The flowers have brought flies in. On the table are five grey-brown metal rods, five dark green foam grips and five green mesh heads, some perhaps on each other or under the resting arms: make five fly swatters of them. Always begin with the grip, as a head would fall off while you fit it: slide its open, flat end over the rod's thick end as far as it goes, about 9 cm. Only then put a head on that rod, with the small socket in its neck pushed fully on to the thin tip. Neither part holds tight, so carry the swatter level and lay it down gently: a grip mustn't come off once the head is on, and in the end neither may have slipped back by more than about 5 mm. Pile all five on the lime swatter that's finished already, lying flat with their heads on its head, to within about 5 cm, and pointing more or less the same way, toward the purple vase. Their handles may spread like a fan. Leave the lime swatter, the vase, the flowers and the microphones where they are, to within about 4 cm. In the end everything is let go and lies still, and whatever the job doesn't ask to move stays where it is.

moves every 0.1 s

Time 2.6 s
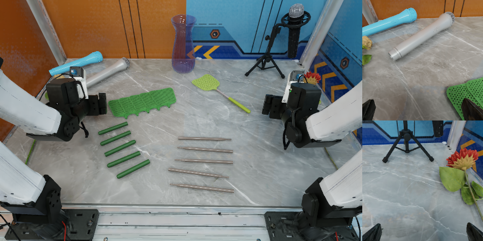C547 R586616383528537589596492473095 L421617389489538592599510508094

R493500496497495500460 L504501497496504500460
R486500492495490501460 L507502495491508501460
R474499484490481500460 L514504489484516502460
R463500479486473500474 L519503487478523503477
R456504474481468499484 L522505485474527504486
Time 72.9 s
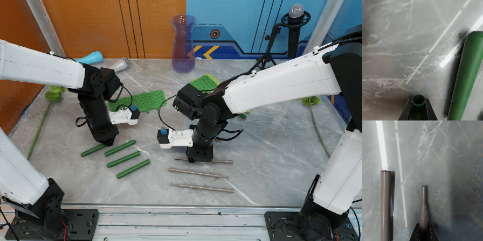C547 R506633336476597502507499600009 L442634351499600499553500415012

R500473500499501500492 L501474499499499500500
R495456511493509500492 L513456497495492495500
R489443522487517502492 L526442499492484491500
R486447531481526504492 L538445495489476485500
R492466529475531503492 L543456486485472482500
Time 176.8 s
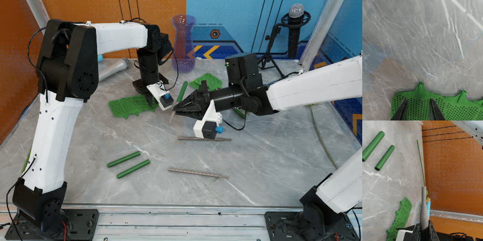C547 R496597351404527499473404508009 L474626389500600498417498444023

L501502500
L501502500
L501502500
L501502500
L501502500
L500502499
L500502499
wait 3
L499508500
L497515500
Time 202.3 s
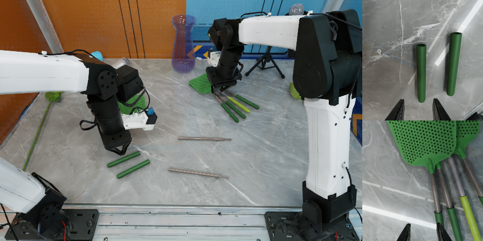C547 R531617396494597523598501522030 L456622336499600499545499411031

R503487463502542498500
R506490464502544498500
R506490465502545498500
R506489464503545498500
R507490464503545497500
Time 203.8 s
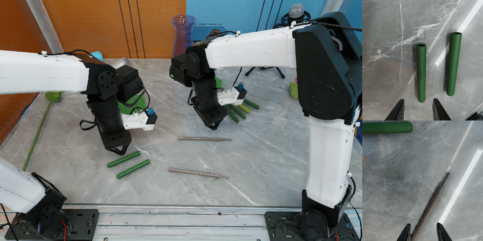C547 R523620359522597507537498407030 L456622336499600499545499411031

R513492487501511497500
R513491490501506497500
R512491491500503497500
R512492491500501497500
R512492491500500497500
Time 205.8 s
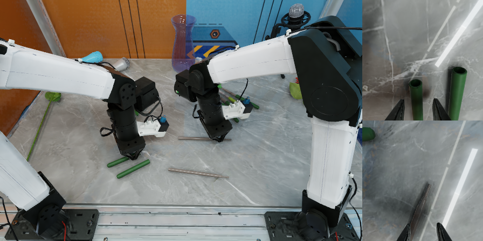C547 R528628354526596504530496405030 L463631338497600497544498410031

R496520510502502502500 L507513508
R497512508 L503509504
R499509506 L500507500
R500508505 L499507499
R501508504 L499507498
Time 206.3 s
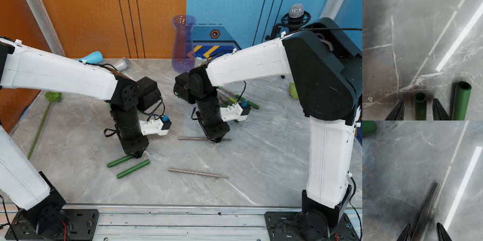C547 R527631355524597506530499405030 L465633341500600500545500411031

R501508504 L498507498
R501507503 L498506498
R501506502 L498504498
R500503501 L499502498
L499501499
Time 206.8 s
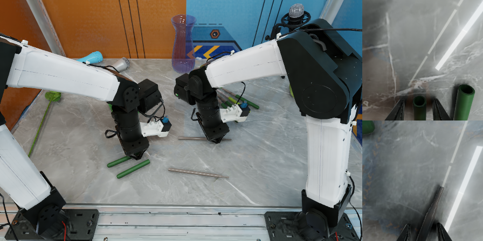C547 R527633356525597506529498404030 L465634340499600499545499411031

hold
hold
R500500500500500500482 L499501499500500500495
R500500500500500500482 L499501499500500500495
R500500500499500500490 L499501499500500500492
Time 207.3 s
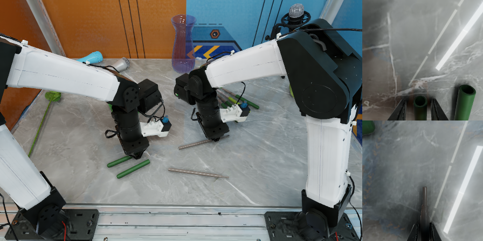C547 R527633356525597506529499404013 L465634341499600499545500411026

L499501499499500500492
L499501499499500500492
L499501499499500500492
L500501499499500500492
L500501499500500500493
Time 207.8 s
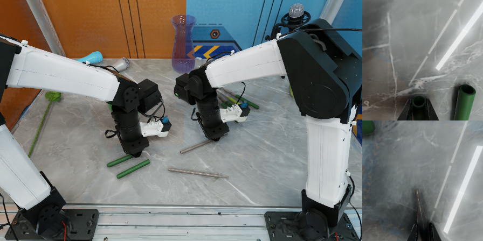C547 R527633356525597506529498404013 L465634341499600499545500411013

L500501499500500500494
L500501499500500500495
L499501499500500500495
R500500499500499501488 L499501499500500500506
R500500499500499501488
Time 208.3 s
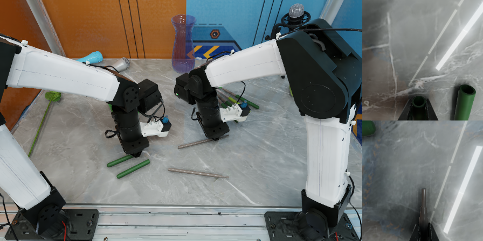C547 R528633357525597506528498404009 L465634341499600499545500411012

R500500499500499501492
R499500498500499500492
R499500499500499501492
hold
hold
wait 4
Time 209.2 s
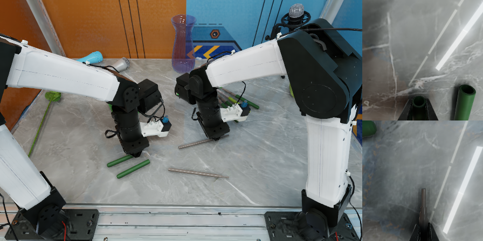C547 R528633357525597506529498404009 L465634341499600499545500411013

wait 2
R499486499
R498472500
R490456506506491503492 L500487499
R480442516513482507492 L500473499499499500500
R472444523519473511492 L507456498493491496500
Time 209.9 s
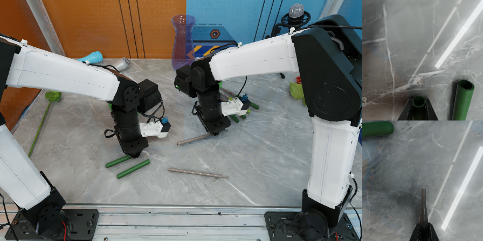C547 R525625357519598511537503407009 L464633340497600496546498411013

R468452528522468512492 L516439501490482491500
R466464532523466513492 L524441501487474485500
R466471533523466514492 L523452496483469483500
R463471535523466517492 L522463489480467481500
R458467536523465521492 L525465489480466479500
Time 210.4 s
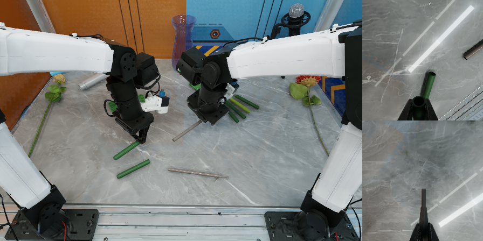C547 R516617364494595532568527432009 L472618341516597483569477432013

R455463538522465524492 L529464493483465477500
R454460539521465526492 L532460497485465474500
R451458537519464528492 L534457500490465472500
R450457534518463530492 L534457501492465470500
R450457532516463531492 L534459501494465469500
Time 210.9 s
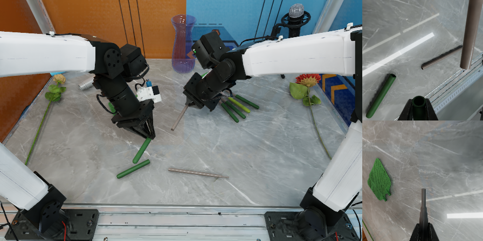C547 R504610374454582535576557467009 L480610338548586481581449472013

R449459531515463531492 L535459505496465469500
R450460529512465530492 L535458510499466468500
R452457527512467530492 L536456513502467469500
R460458521511472527492 L536461520504474472500
R467461517509477523492 L534465527505479476500
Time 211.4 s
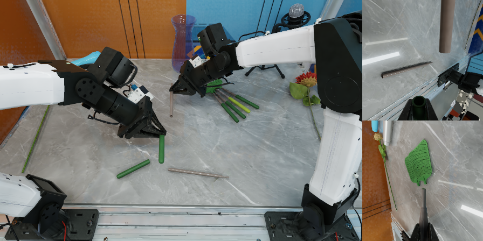C547 R492604383423562516562578494009 L489603337573568501568427505013

R477468511508484517492 L524471534506485483500
R484473508507490512492 L514475534506491488500
R490478507507494508492 L507479532506495492500
R492480509507497507492 L504479530506497494500
R493481511507498506492 L506474523508499493500
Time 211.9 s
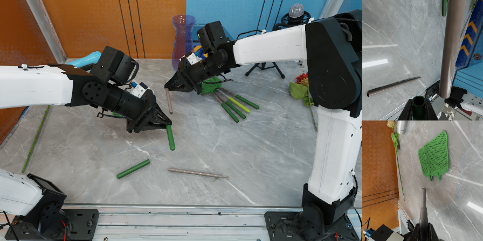C547 R488601383417555509555584501009 L492604345576564509563424515013

R493482512507499505492 L508472516509501493500
R494484511506499504492 L508473511508502493500
R496489508505499503492 L507474510508502493500
R498496504 L507474511508502493500
R500502501 L507475511508502494500
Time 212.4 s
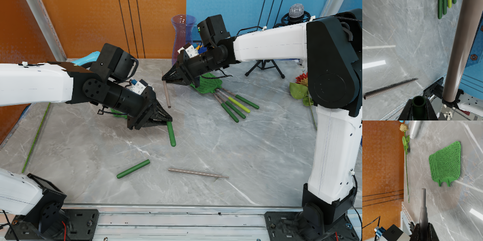C547 R487597386414550511551586507009 L492601347578562510561422513013

R500503500 L507478509508502495500
L505485505506502496500
L502493501503501498500
L500497500
L499498500
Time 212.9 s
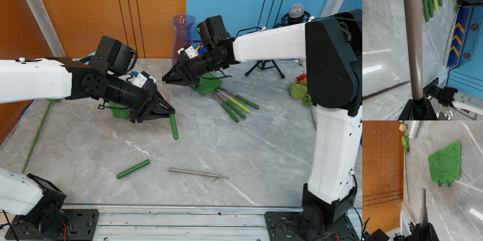C547 R487597386414550511551586507009 L494597349580558511558419508013

L499498500
hold
hold
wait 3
L497504499507505502500
L495507499514510503500
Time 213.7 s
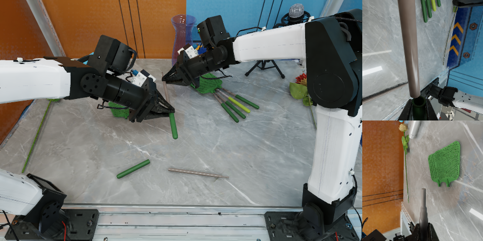C547 R487597386414550511551586507009 L494597349581558512558419506013

L495507501520515504500
L495508502523518505500
L497509502517514504500
L498509501510509503500
L499510501504505502500
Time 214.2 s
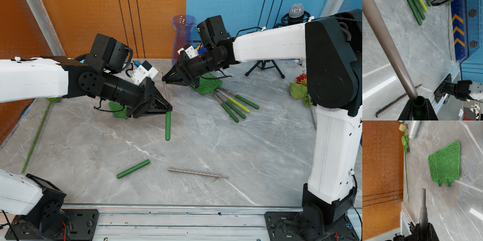C547 R487597386414550511551586507009 L492596350581557513559422477013

L500510503500503502500
L500510504
L500509504
L500506504
L500504505
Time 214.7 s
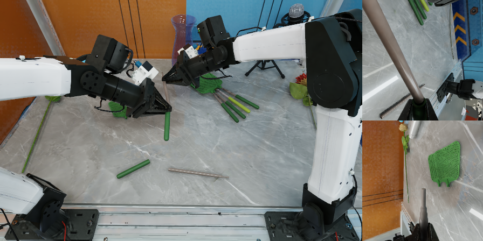C547 R487597386414550511551586507009 L492598351581558512559423476013

L500504505
L500504505
L500504504
L500504504
L500504504
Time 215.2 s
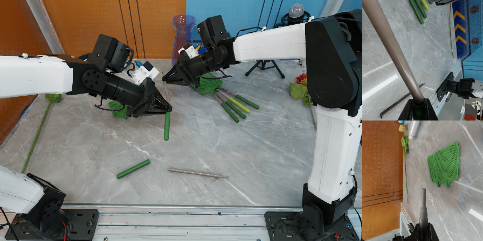C547 R487597386415551512552585507009 L492598352581558511558422476013

L500503503
R499500498 L500502503
R499499497 L500501502
R499499497
R499500497
R499499498
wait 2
L501498501
L503496500
